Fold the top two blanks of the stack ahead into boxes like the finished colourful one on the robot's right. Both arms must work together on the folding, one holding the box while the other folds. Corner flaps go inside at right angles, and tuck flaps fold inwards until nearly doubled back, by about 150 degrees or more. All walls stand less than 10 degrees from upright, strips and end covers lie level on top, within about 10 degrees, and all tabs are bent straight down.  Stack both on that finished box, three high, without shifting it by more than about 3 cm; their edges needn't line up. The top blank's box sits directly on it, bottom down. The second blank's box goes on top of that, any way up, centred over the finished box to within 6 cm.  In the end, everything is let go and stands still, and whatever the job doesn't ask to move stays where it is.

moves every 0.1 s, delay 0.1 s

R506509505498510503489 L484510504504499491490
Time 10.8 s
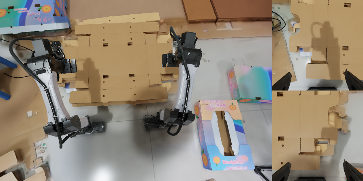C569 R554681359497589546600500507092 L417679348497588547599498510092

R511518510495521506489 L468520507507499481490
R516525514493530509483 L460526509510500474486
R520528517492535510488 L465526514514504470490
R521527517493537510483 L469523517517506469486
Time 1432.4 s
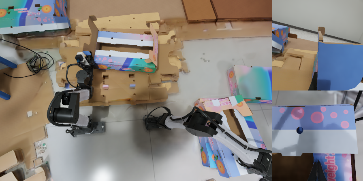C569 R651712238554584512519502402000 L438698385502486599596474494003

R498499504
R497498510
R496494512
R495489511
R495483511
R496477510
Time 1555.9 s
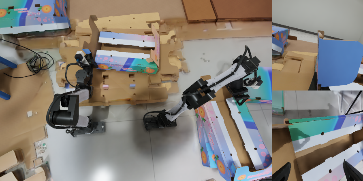C569 R643698312540579454497451413091 L438695385503485599597475494003

R507524502495502502500
R508525501495502502500
R508525501495501502500
R507524501495501503500
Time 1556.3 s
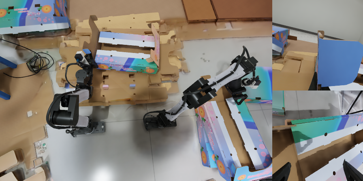C569 R644701314540579453495451413091 L438695385503485599597475494003

R506524500495501503500
R506523500496501503500
R505520500496500503500
R504518499496500503500
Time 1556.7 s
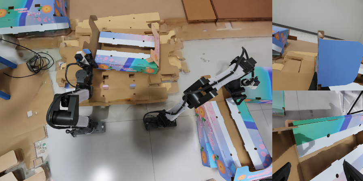C569 R645704314540578453495450413091 L438695385503485599597475494003

R504517499496500503500
R504516499496500503500
R504515499496500503500
R504516499496500503500
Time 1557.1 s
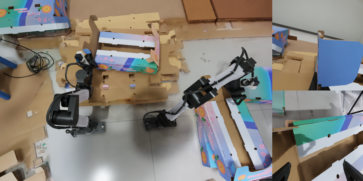C569 R645705314540578452495450413091 L438695385503485599597475494003

R503514499496500503500
R501508499497500502500
R501502499
hold
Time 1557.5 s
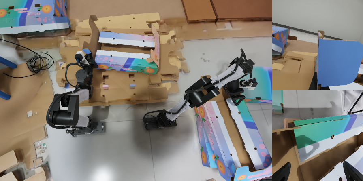C569 R646708314538578450496447415091 L438695385503485599597475494003

hold
hold
R503505496
R505511493
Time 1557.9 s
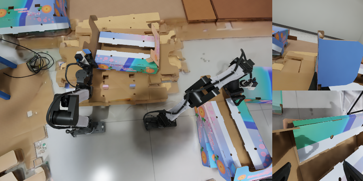C569 R646708314538577450496447415091 L438695385503485599597475494003

R506514489
R506514486
R507512484
R506512484
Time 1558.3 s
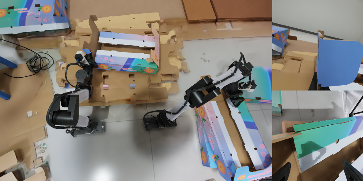C569 R648714313539577450496447415091 L438695385503485599597475494003

R506512485
R506512485
R503504487
R500497487
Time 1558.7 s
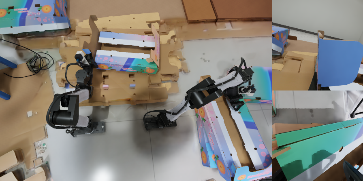C569 R651719308538577449496446416091 L438695385503485599597475494003

R499492492501497501500
R499488495500496501500
R498485497500495502500
R498482498500495502500
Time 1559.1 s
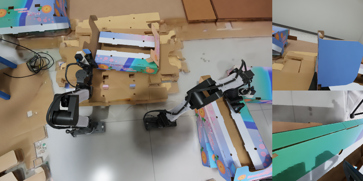C569 R651720306537577448499444417091 L438695385503485599597475494003

R499480498500494502500
R501477499501494500500
R502475500501494500500
R502474499501494500500
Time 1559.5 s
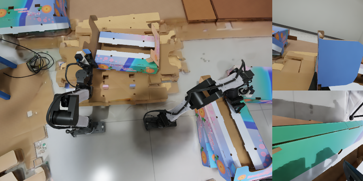C569 R650720306536577448507442419091 L438695385503485599597475494003

R503473500501494500500
R502474500501494500500
R503474500501494500500
R502475500501494500500
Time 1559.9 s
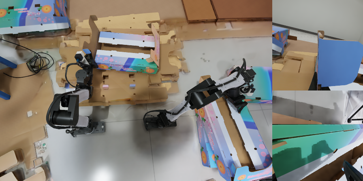C569 R650717306536577448514440421091 L438695385503485599597475494003

R503475500501494500500
R503476500500494500500
R504476501500494501500
R504477501500494501500
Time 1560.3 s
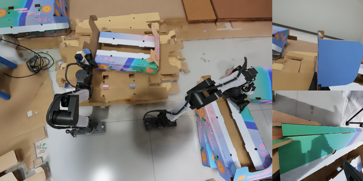C569 R650714306537577448521439424091 L438695385503485599597475494003

R504482501501495500500
R503488500501497500500
R502490500
R502490500
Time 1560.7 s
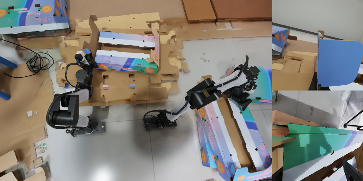C569 R651711307537577449526438426091 L438695385503485599597475494003

R501492500503501498500
R501494501503502497500
R500497501504504496500
R499498502504505495500
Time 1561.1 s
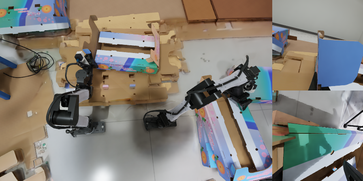C569 R651711307538577449526438426091 L438695385503485599597475494003

R499500502505506495500
R498502501505506495500
R497504501505506495500
R496504501504506495500
